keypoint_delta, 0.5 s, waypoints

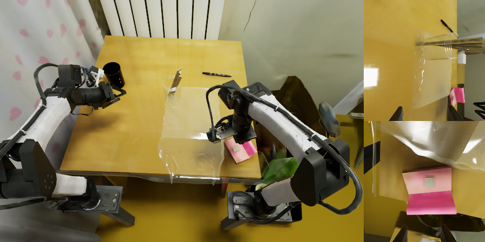R 206 702 350, 14 99 2, -25 2 97, 34. L -234 654 503, 66 57 49, 65 -76 0, 43. Camera 841, 0 86 51, 100 0 0

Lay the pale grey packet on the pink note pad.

R496492502501499496499499505 L501500499501499501495505501
